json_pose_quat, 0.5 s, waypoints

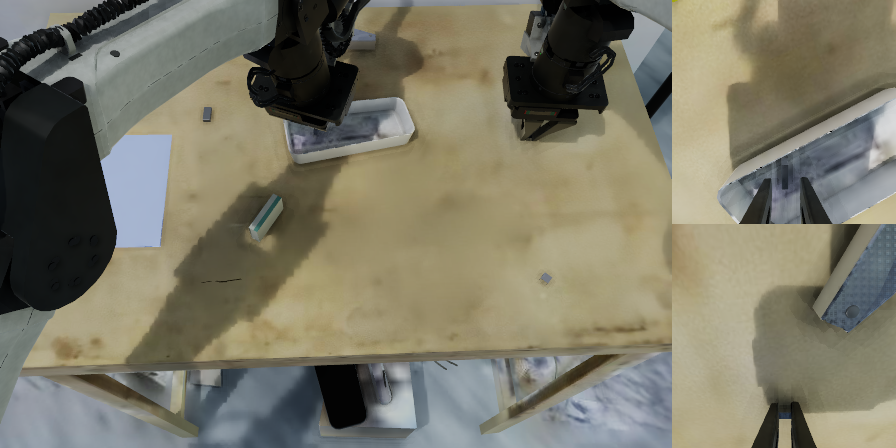R 462 -231 13, -1 0 -100, -5 -100 0, 9. L 466 27 27, 21 -13 -97, -35 -93 5, 20. Camera 57 5 555, 45 0 -89, 0 -100 1
{"right": {"position": [0.462, -0.231, 0.013], "rotation": [0.000, -1.000, 0.027, 0.004], "gripper": 0.009}, "left": {"position": [0.466, 0.027, 0.027], "rotation": [0.044, 0.977, -0.176, 0.113], "gripper": 0.020}}

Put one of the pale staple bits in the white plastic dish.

{"right": {"position": [0.473, -0.209, 0.083], "rotation": [0.015, -0.996, -0.015, -0.082], "gripper": 0.000}, "left": {"position": [0.484, 0.086, 0.085], "rotation": [0.043, 0.984, -0.092, 0.148], "gripper": 0.021}}
